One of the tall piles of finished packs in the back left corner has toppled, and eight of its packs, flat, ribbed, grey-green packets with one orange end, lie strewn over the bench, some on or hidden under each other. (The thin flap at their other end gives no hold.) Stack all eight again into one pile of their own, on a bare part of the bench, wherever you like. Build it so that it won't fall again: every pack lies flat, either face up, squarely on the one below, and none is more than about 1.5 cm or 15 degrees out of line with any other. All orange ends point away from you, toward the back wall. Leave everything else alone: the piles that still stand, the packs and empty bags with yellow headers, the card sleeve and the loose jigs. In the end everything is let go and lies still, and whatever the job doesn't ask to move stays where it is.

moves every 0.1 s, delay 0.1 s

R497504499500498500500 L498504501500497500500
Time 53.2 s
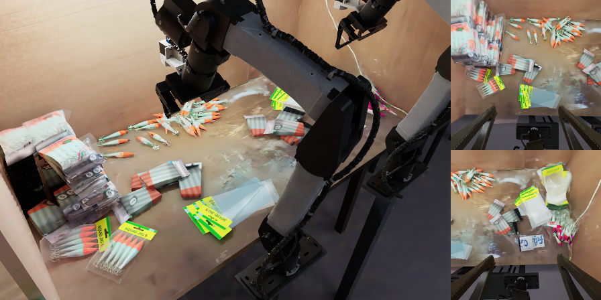C540 R588600488472589537580500560093 L478600404471588537578499562093

R493509498500496500500 L495509502500493500500
R485522496499492499500 L489521506499484499500
R478530493499487499500 L484529510499476499500
R469540491500482499500 L476540514499465499500
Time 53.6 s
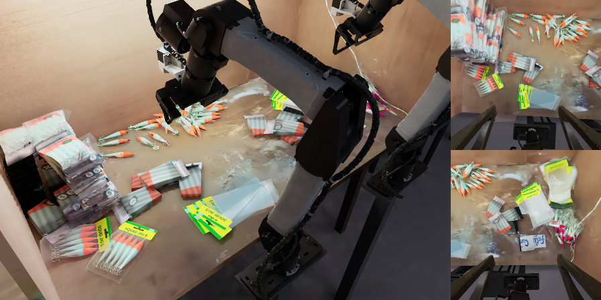C540 R585608487472591532576501564093 L477607405471590532572499569093

R464545492501479500500 L468548516500456499500
R459548493501477500500 L462554518500450499500
R457548495502477501500 L460554519501447500500
R455548496502476501495 L460552519502446501495
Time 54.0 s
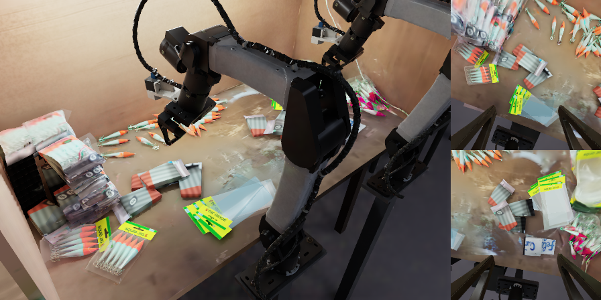C540 R577624483471593523563501577093 L471623410467593516544500590093

R454552497501476501495 L462552518502446502495
R454554496501476501500 L464552516502446502495
R454553496501476501500 L466552516502446501500
R457547496502477501500 L469542515503451503500
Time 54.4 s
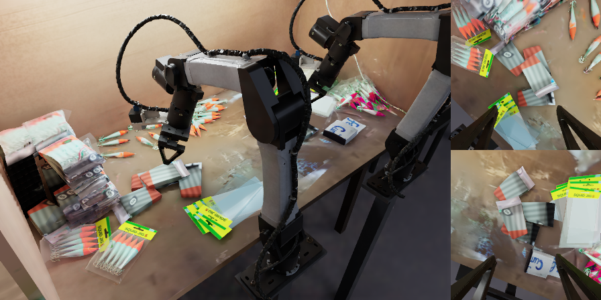C540 R565643480470594514543501590089 L462644416468595495496503600088

R460542496502479502500 L472535514503456503500
R470529497502484502500 L480522508503466504500
R478520497501488502500 L486514503501474503500
R486509499501492502500 L492504498500483503500
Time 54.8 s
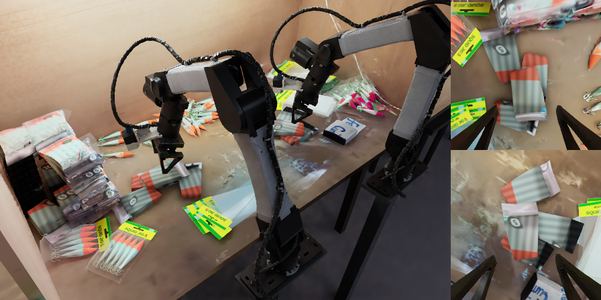C540 R555656479469595509526500597089 L454657422472595487458500591087

R492504497500495502500 L495499496499490502500
R496503496499496501500 L497497493497494501500
R497503494498497501500 L497497493496496501500
R498503494497497500500 L497497493496497501500
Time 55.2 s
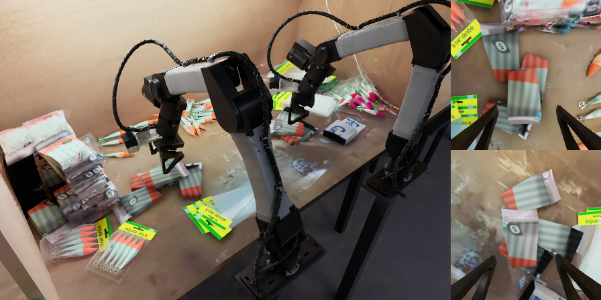C540 R552657480467594510523498597089 L453658423471595487450497586087

R499503493497497500500 L498498492496498500500
R500503494497498499500 L500500492496499500500
R500503495 L500500493497499499500
R501502497 L500500495
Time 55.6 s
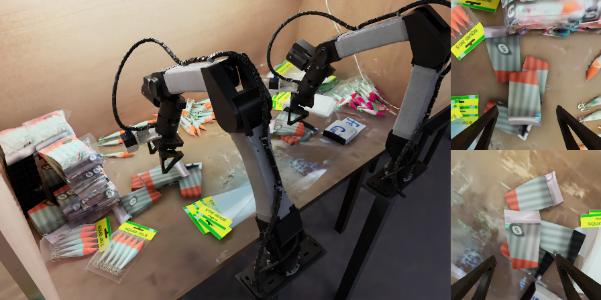C540 R552658479466594508521500598089 L453658422471594484449499586087

R501501498 L500500497
hold
hold
R500498501
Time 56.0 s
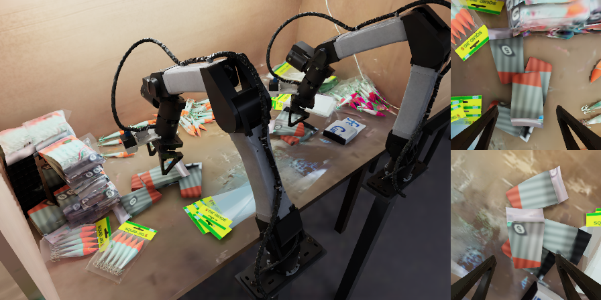C540 R552658478467594506521501598089 L453658421472594483448500585087

R499498502
R499498502
R499498502
R499498502
R499498502
R499498502
R499498502
R499499501
hold
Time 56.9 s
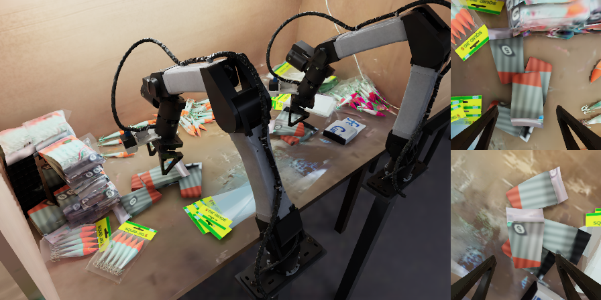C540 R552658478467594506520501598089 L453658421472594482448500585087

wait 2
R501505500 L502505501
R503510499 L505511501
R503518498 L505519500
R504527497 L505525500
R504529498 L502524501
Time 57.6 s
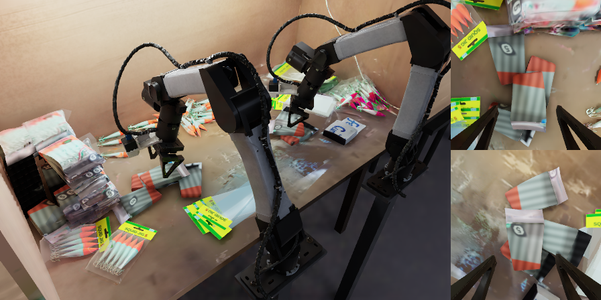C540 R552660478467594507520500598089 L454661420472594482448501585087

R502528500 L501524503
R499522502 L499522504
R497518503 L498520505
R498512502 L499514504
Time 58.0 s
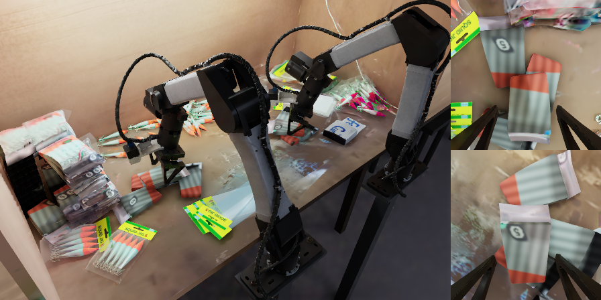C540 R552667478467594506520501598089 L453667421471594483448500585087

R501509500 L501510503
R503507498 L502507502
R504507497 L502506501
R504507497 L503506500
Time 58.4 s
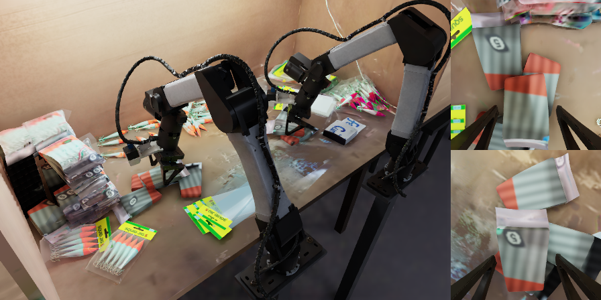C540 R551668479466594507520500598089 L453668421471594483448499585087

R505508496 L503506500
R504506497 L503506500
R503504498 L503505499
L502504499
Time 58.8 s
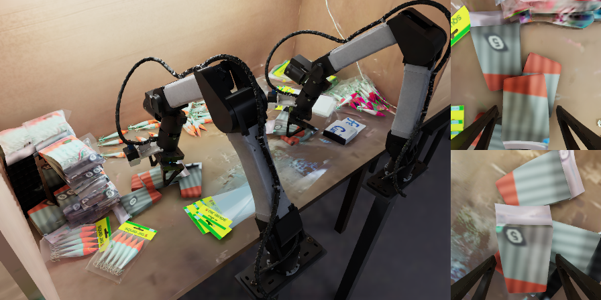C540 R552669478467594506520501598089 L453669421471594483448499585087

L502501500
hold
hold
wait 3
L500500500499500500464
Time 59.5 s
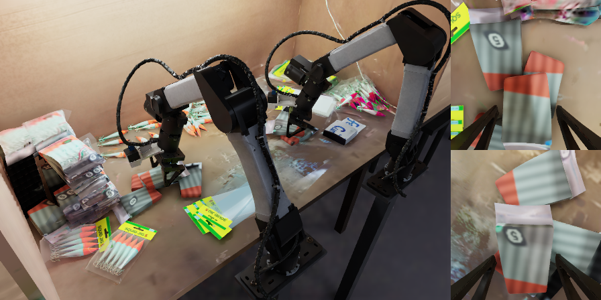C540 R552669478467594506520501598089 L453669421471594483448500585087

L501501500499500500464
L500500500499500500481
L500500500500500500493
L500497500500500500493
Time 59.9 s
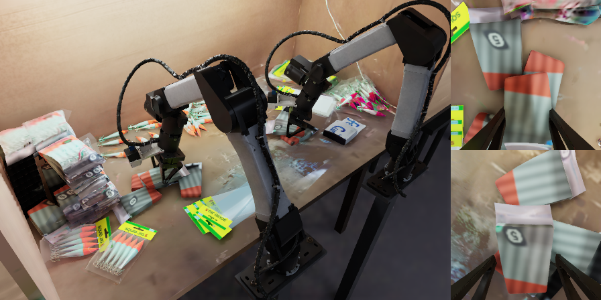C540 R552669478467594506520501598089 L453669421471594483448500585059

L500494500499500500493
L500485500
L500476500
L505469504500505501490
L511466507501510501490
L526469514501520502504
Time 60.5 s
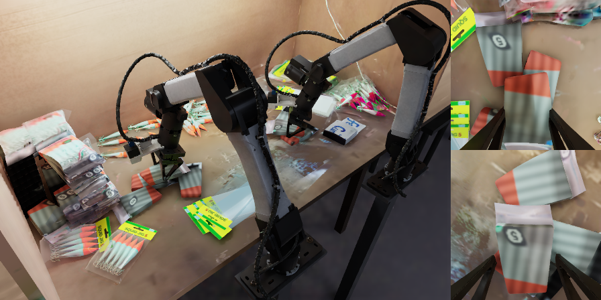C540 R552669478467594506520501598089 L454666422473594481449502586059

L537468521502529502500
L548474526503538502490
L551481532503543502490
L552486535504545502504
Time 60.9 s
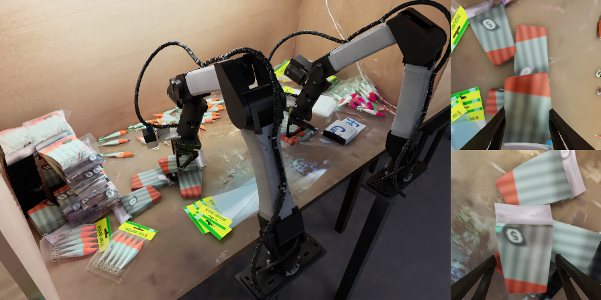C540 R552669478467594506520501598089 L468662428469594488476504597059

L552487539505546501500
L552487540506547501490
L552486541507547501490
L552490540507547501504
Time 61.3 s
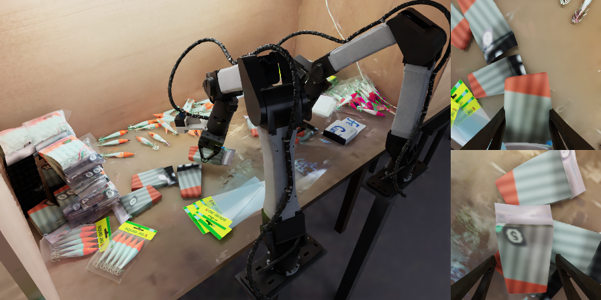C540 R552669478467594506520501598089 L489662438469595504528505596059

L552495541507547500500
L547501538507542500490
L543505536507538500490
L530504529507529500504
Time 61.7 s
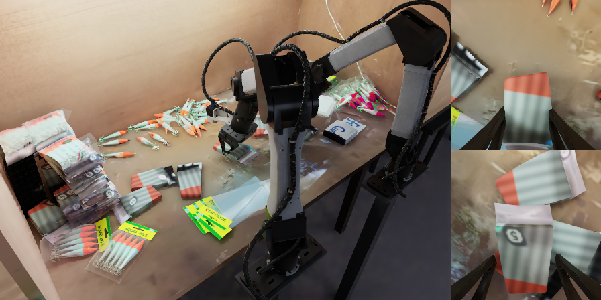C540 R552669478467594506520501598089 L505665447476596517566504575059

L521504524506522500500
L510502517505513500490
L503499513505508500490
L501497510505505499504
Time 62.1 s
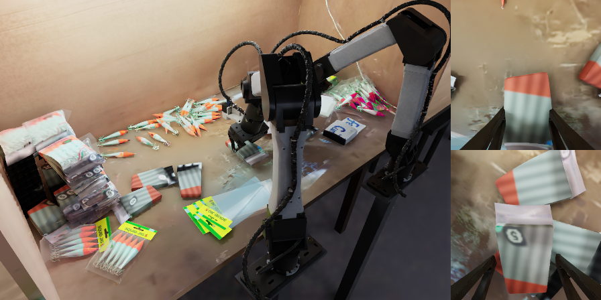C540 R552669478467594506520501598089 L510667451479595522577503563059

L500496509504503499500
L500496508504503499490
L500495508504502499490
L500496507504502500504
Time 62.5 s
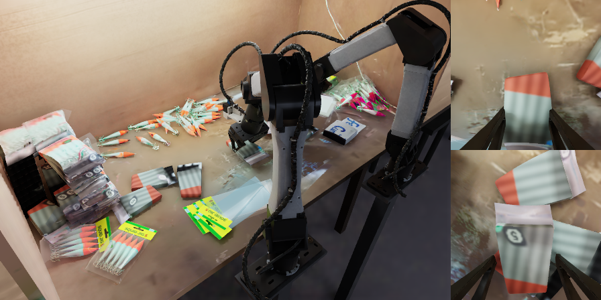C540 R552669478467594506520501598089 L511667452480595523579502562059

L500496505
L499497503502500500490
L499497501
L499497500
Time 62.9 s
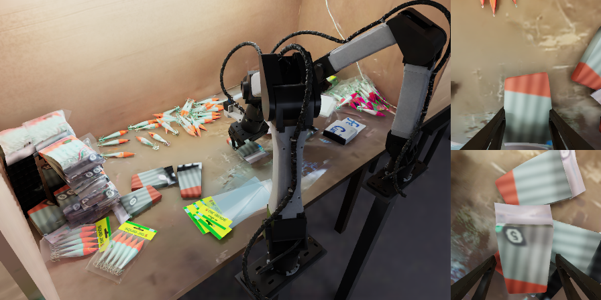C540 R552669478467594506521501598089 L511667453480595526580500561059

L499497500501500500504
L499497500
L499497500500499500490
L499497500
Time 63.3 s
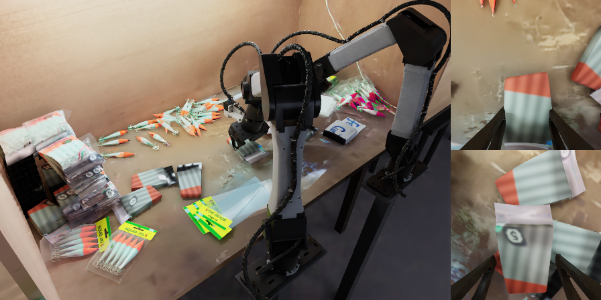C540 R552669478467594506521501598089 L511667453481595526580500560059

L499497500500499500504
L499497500
L499497500500500500490
L499497500
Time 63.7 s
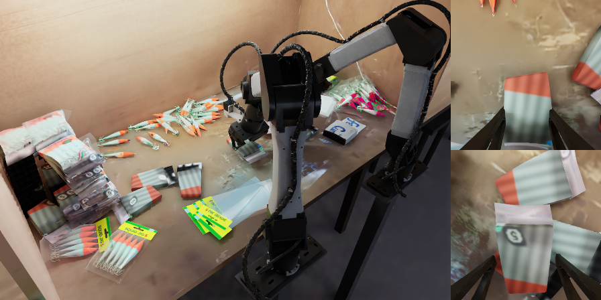C540 R552669478467594506521501598089 L511667453481595525580500561059

L500497501
L500497501501500500504
L500497502
L500497503501500500490
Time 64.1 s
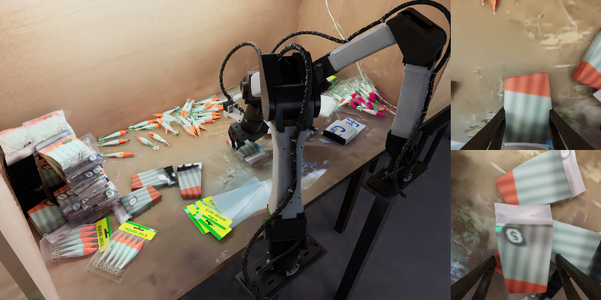C540 R552669478467594506521501598089 L511667453481595525579500561059

L500498502
L500499502501500500504
hold
L500500500500500500490
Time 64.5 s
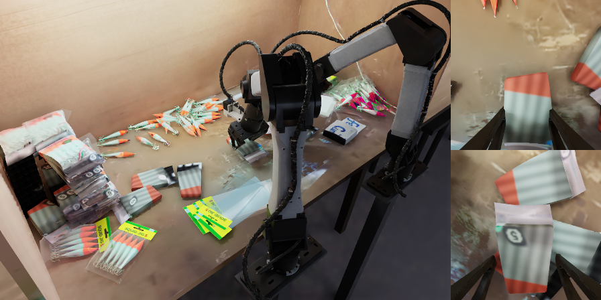C540 R552669478467594506521501598089 L511666453481595526579500561059

L502504498
L504508496501501500504
L505514496
L507520495500502500490
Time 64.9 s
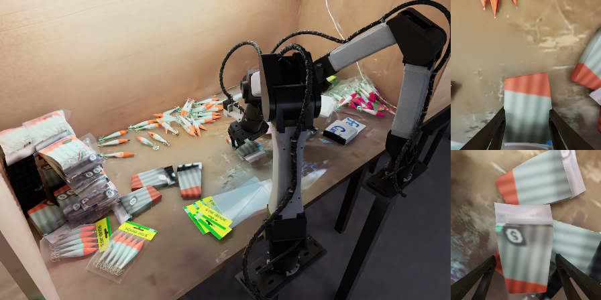C540 R552669478467594506521501598089 L511667453480594526579500561059

L506520498
L504519499500501500504
L504518501
L504519501498501500490
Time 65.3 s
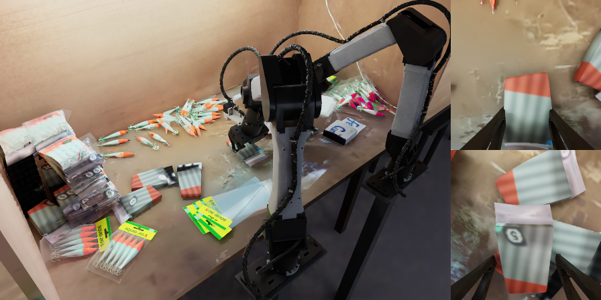C540 R552669478467594506521501598089 L511669453480594528579498561059

L504518500497501500490
L504519498496501500504
L504517497496501500500
L504515498497501500490
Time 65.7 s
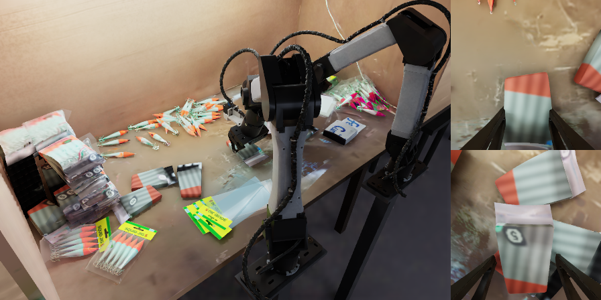C540 R552669478467594506521501598089 L511670454480594529579498561059

L504515498497501500490
L504515498497501500504
L504514497497501500500
L502509497498501500490
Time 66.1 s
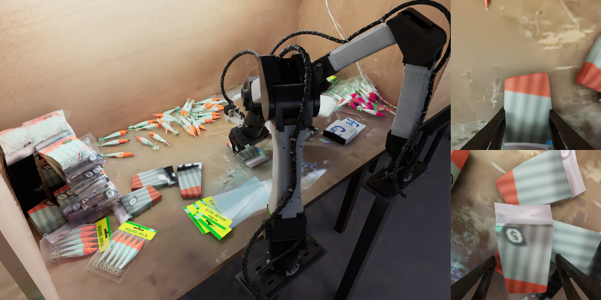C540 R552669478467594506521501598089 L512672454480594528580499560059

L501505497
L500503497499500500504
L500502498
L500501498499500500490
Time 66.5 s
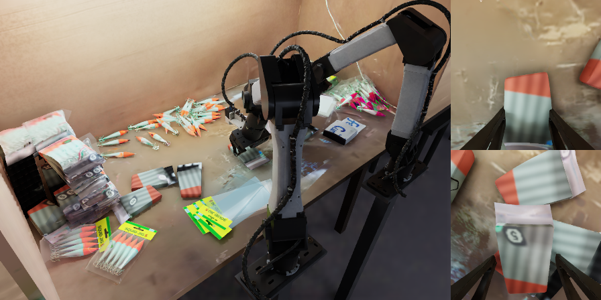C540 R552669478467594506521501598089 L512673453481594527580499560059

hold
L500501499499500500504
hold
R500500500501500501500 L498500498499500500530
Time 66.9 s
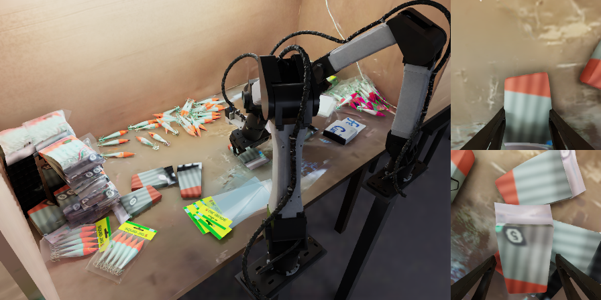C540 R552669478467594506521501598089 L512674453481594527580499560059

L497499498499499500530
L497498498499499500519
R498498502 L498498499
R498498502501500501463 L498490499
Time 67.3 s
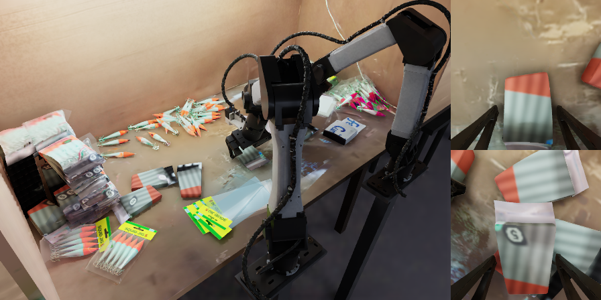C540 R552670478467594506521501598089 L512674453481594527580500560088

R498499502501500501463 L498481499
R499499500501500501480 L498478500
R499499500500500501492 L498475503
R499495500500500501492 L498470504503500501500
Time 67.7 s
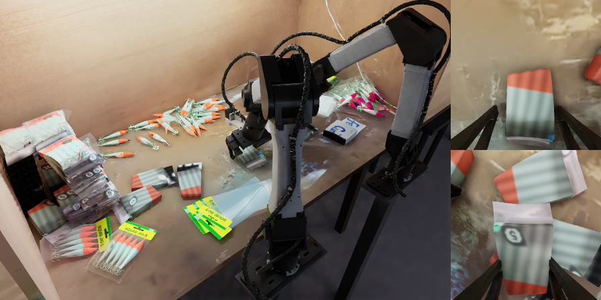C540 R552670478467594507521500598060 L512673452481595523580501560088

R499492500500500501492 L498463504504500501500
R499483500 L497454505504499501500
R499474500 L495448504504498501500
R490467498501498501490 L487449498504493501500
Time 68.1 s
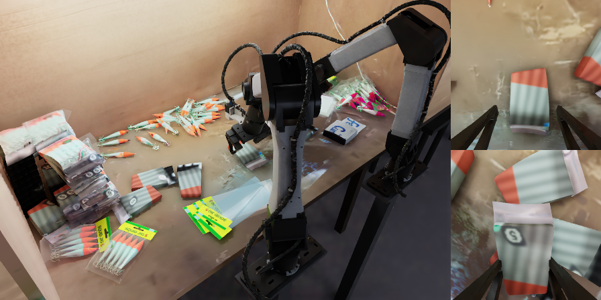C540 R553669478468594506521501598060 L512667452481595524580501560088

R480462498501497502490 L479453490502489501500
R464469492501493501490 L462461481501479500500
R453478486500491500490 L449466476501472501500
R442490482498490498490 L439474471501466501500
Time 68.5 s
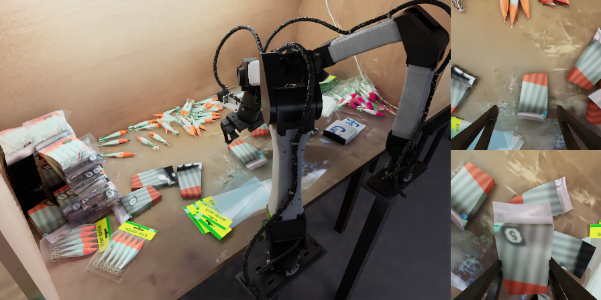C540 R542658476464593507513498599060 L504656450478595521570500571088

R438500480497490497490 L436479469502463502500
R436502481498490497490 L435486469503461503500
R435500481499489497490 L435491470503461503500
R434498482499489498490 L436498472502461503500
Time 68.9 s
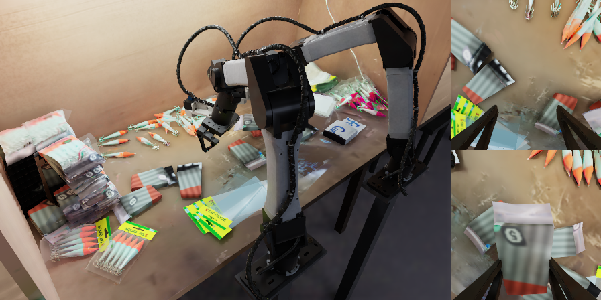C540 R520659470465594500499500600060 L484655440472595511539501592088

R435499482499489498490 L436505473501461503500
R438506481499489497490 L436512472500462502500
R441513480499488496490 L437514471500462502500
R450521481498489495490 L442509474501465503500
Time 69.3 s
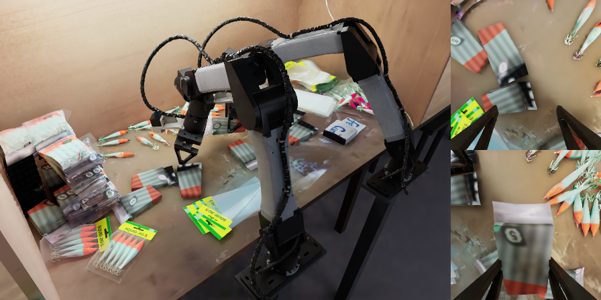C540 R499658466463593497489499599060 L467659432469595501506501600088

R458526482498490495490 L448506478501468503500
R475523485498492494490 L463501484501476503496
R485517488498494495490 L474499487500483502500
R497510491498495496490 L487497490499489502500
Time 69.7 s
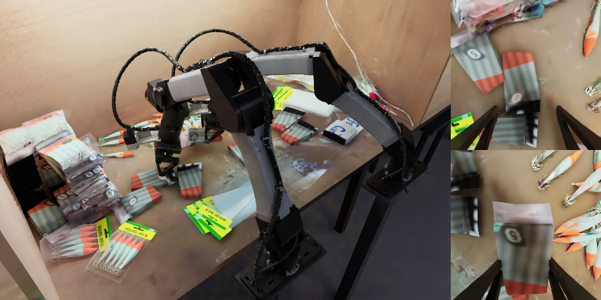C540 R482666461465594494479499598060 L452664426469595493475499597085

R502504493498497497490 L492495493498493502500
R503503494498498497490 L495495494498496501500
R502503495498498498490 L495494495498497501500
R500502495 L495495495498497501500
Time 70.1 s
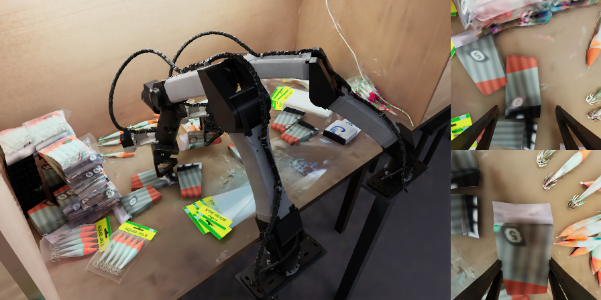C540 R483666461467594493478499598060 L451664426469595492472499596085

R500504495 L495495495498497501500
R499504496 L496496495
R499503496 L498498495
R499502497 L499499497
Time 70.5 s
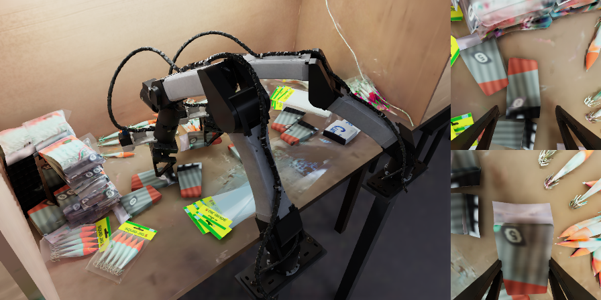C540 R483666460468594492477500597060 L450663425468594490470500595085

R500500498
hold
hold
hold
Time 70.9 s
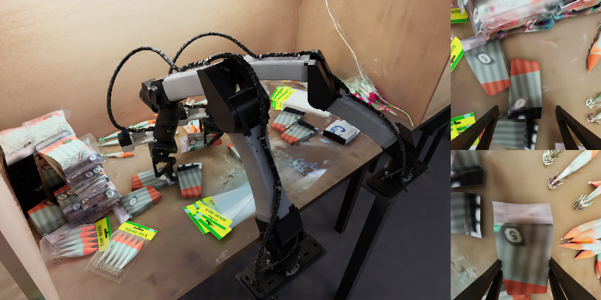C540 R483667460469595491477501597060 L450662424468594489469501595085

hold
R501503499 L501505499
R502506498 L503510498
R501511497501501500490 L502518498
R498506497 L503523498
R493498498502502504490 L501521499
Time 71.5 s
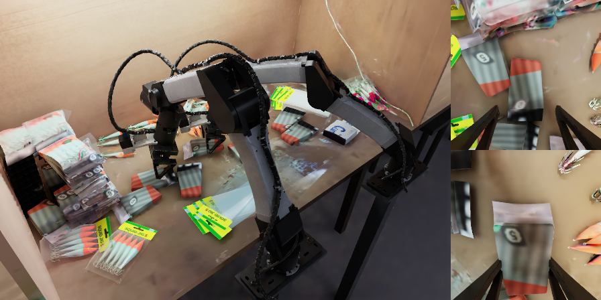C540 R485673459472596490476503597060 L450665424468594489469501595085

R493494500502502505490 L500519500
R495494501502502504490 L500516500
R496495501501502503490 L501515500
R497496501501502503490 L501514499
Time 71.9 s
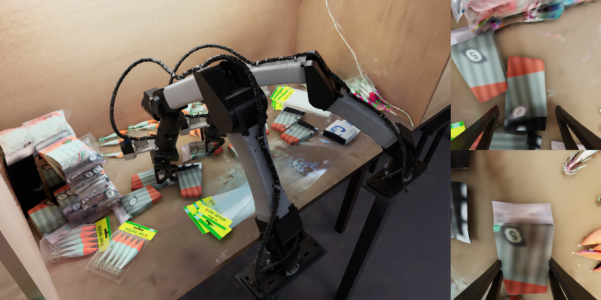C540 R484674458470595490476502597060 L450670424468594489469501595085

R496497501501502502490 L500514500
R495498502 L499513501
R495498502 L499511501
R495498502 L500508500
